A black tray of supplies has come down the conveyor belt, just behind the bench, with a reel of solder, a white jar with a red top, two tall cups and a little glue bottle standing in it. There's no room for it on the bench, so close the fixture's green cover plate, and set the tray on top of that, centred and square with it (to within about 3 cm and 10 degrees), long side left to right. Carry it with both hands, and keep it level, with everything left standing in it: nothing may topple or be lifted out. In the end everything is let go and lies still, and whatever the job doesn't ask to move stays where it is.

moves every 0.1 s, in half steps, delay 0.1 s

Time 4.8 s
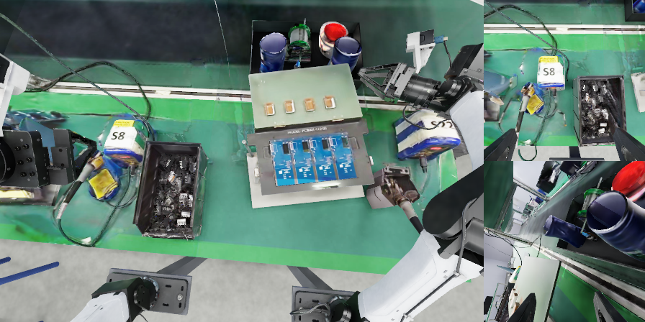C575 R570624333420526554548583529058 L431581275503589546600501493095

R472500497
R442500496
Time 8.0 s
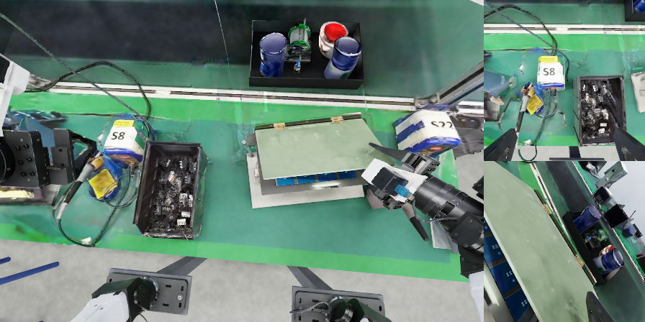C575 R558610277447547571543443570043 L431581275503589546600501493095

R521532484528514445494
R521526492526514448495
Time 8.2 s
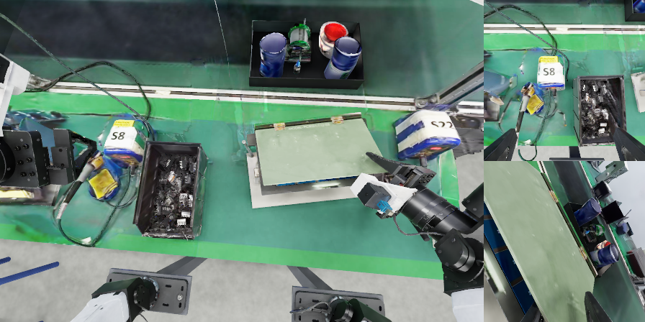C575 R558614274457550575535432564038 L431581275503589546600501493095

R520518498524512456500
R520506505519510467500
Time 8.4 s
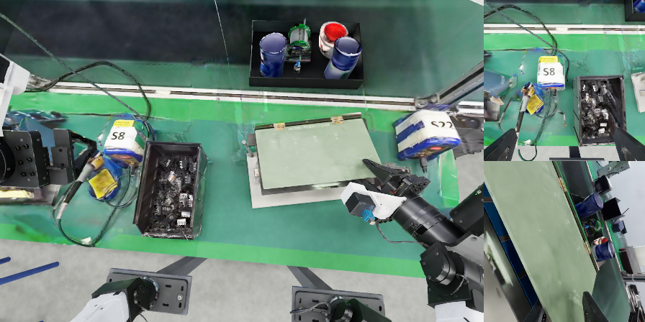C575 R558617273462550577530428562036 L431581275503589546600501493095

R520502505516510472500
R519500504515510474500
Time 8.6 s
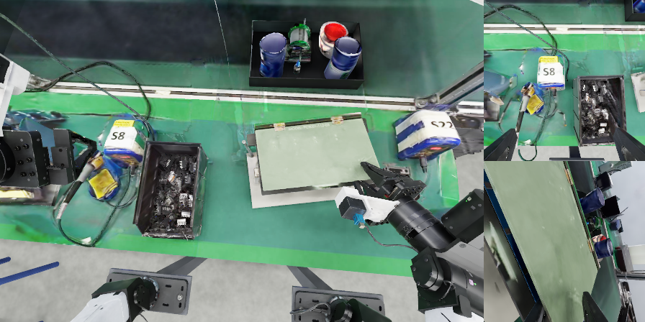C575 R559619273465551579526424560036 L431581275503589546600501493095

R518502501516510472500
R516502500518512474500
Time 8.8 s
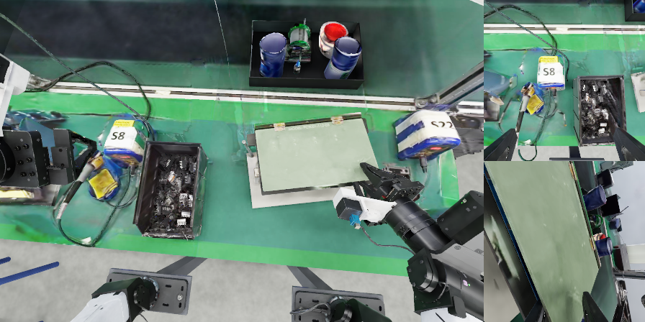C575 R559620272469551580521422559036 L431581275503589546600501493095

R516502500518510474500
R514502499516510477500
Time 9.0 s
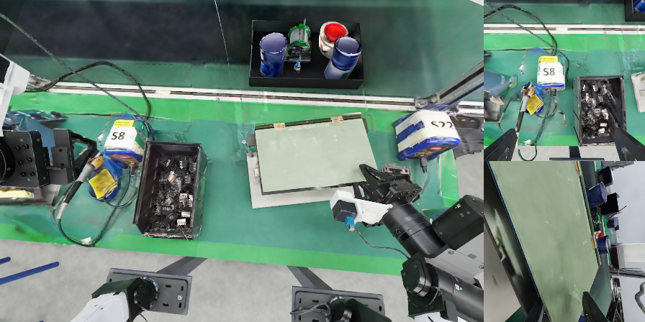C575 R559621272472551581519420557036 L431581275503589546600501493095

R514494504513508482500
R513488505513508487500
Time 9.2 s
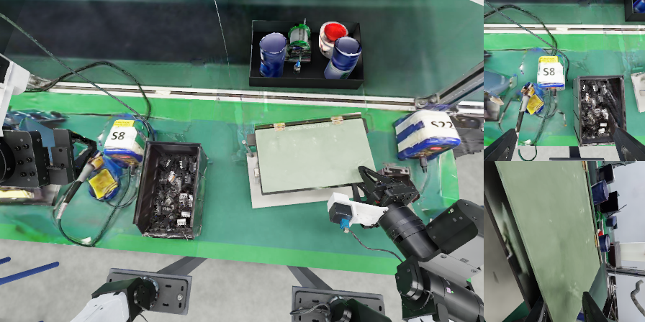C575 R560623271474551582516419556036 L431581275503589546600501493095

R513486505511508490500
R511486504512508491500
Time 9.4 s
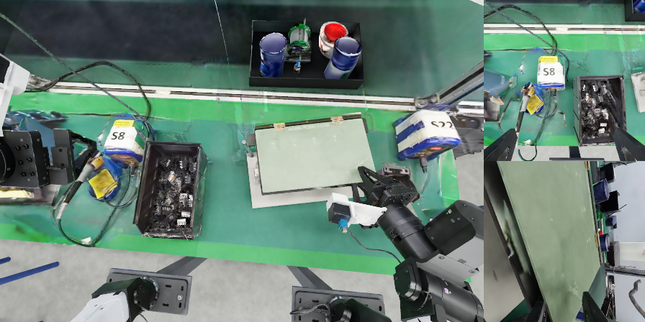C575 R560623271475551582515418556036 L431581275503589546600501493095

R511486504511508493500
R511486504511508493500
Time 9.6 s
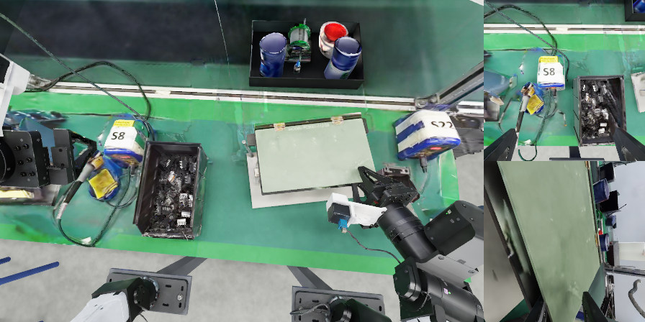C575 R560623271476551583514417555036 L431581275503589546600501493095

R510486506508506495500
R509490505507504497500
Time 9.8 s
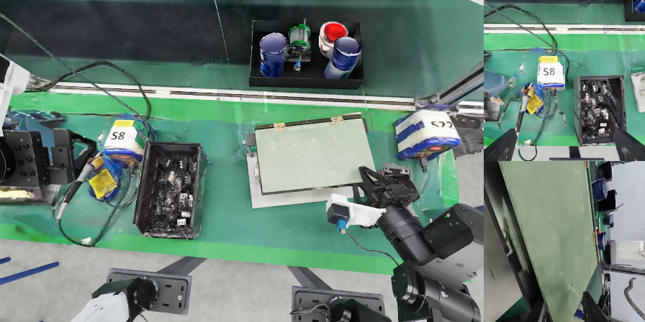C575 R560622271478550584513416553036 L431581275503589546600501493095

R506492506505504499500
R504492505
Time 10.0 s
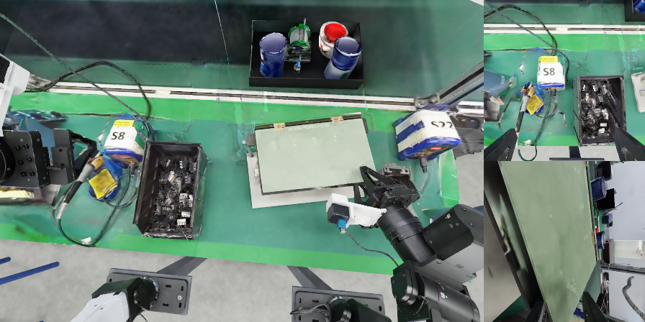C575 R561622271478550584513416553036 L431581275503589546600501493095

R504492505
R502492504
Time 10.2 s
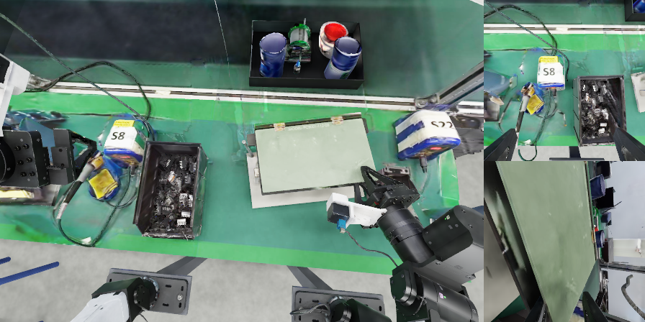C575 R561622272479549585513416552036 L431581275503589546600501493095

R501494503
hold
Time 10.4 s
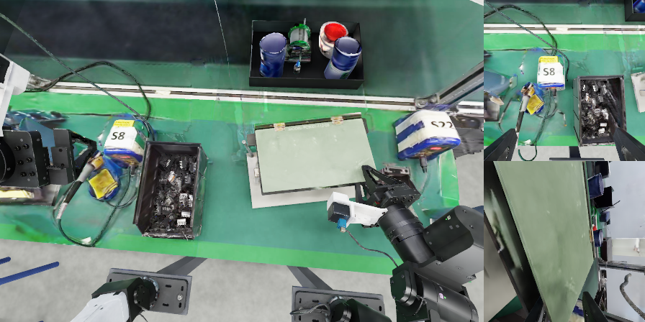C575 R561621272480548585513415551036 L431581275503589546600501493095

hold
hold
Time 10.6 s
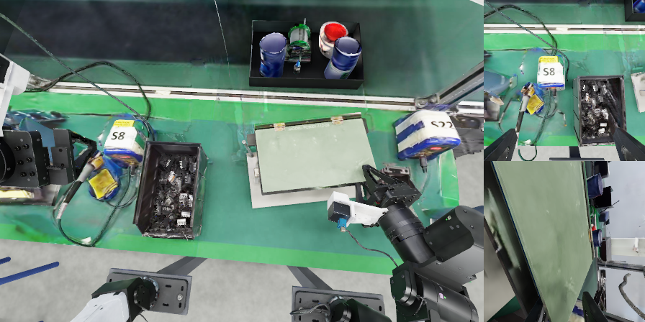C575 R561621272480548586513415551036 L431581275503589546600501493095

hold
R508496482497506510500 L526508511503500499492
R520492463495512516500 L554516523504500500492
R525490445493518524500 L574522532507498500495
